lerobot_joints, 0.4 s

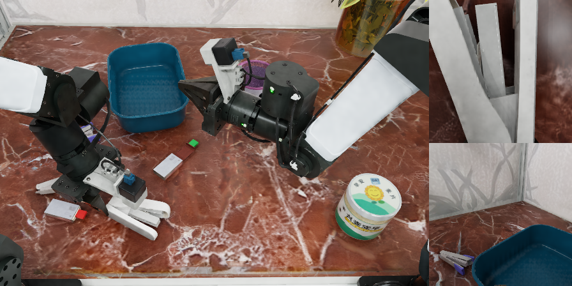R joints 44 111 37 73 -14 0, 311 59 161, 52 85 -1, 85 -52 0, 0. L joints -20 84 37 -45 18 100, 169 189 22, -13 -29 -95, -87 49 -3, 37. Camera -164 24 571, 65 -2 -76, -1 -100 2
{"right_j1.pos": 44.4, "right_j2.pos": 110.7, "right_j3.pos": 37.2, "right_j4.pos": 72.5, "right_j5.pos": -14.0, "right_j6.pos": 0.0, "right_grip.pos": 0, "left_j1.pos": -19.9, "left_j2.pos": 83.9, "left_j3.pos": 37.4, "left_j4.pos": -44.7, "left_j5.pos": 18.1, "left_j6.pos": 99.9, "left_grip.pos": 39}

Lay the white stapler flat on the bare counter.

{"right_j1.pos": 44.5, "right_j2.pos": 110.8, "right_j3.pos": 37.2, "right_j4.pos": 72.5, "right_j5.pos": -14.0, "right_j6.pos": 0.0, "right_grip.pos": 0, "left_j1.pos": -20.0, "left_j2.pos": 84.7, "left_j3.pos": 37.5, "left_j4.pos": -46.4, "left_j5.pos": 19.2, "left_j6.pos": 100.4, "left_grip.pos": 64}
